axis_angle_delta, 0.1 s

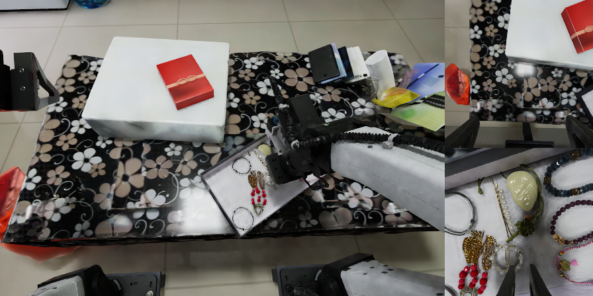R 250 -160 41, 19 6 -98, 27 -96 0, 15. L 273 280 313, 45 1 -89, 4 -100 1, 94. Camera 52 0 566, 46 -3 -89, -4 -100 2

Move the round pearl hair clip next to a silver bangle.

right position: 0.2 0.0 -0.3; rotation: 0.40 -0.92 0.03 0.5; gripper: 1.6
left position: 0.0 0.0 0.0
